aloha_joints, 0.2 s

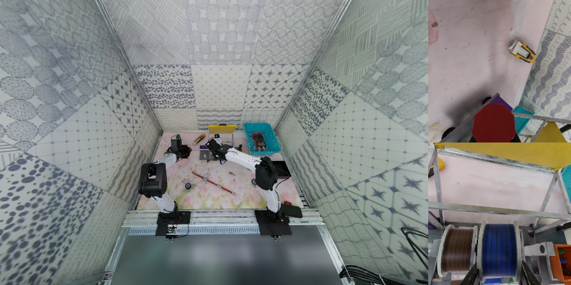R joints 48 121 103 -40 41 29, 429 3 155, 75 -15 -65, 0 -98 22, 36. L joints 0 98 59 -4 19 -90, 454 249 101, 67 -34 -67, 71 0 71, 18. Camera -113 57 887, 63 -1 -77, -1 -100 0
[-0.008, 1.713, 1.027, -0.069, 0.331, -1.568, 0.19, 0.844, 2.106, 1.797, -0.693, 0.724, 0.511, 0.38]

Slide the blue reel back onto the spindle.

[-0.008, 1.713, 1.027, -0.069, 0.331, -1.568, 0.04, 0.842, 2.096, 1.778, -0.658, 0.678, 0.517, 0.27]
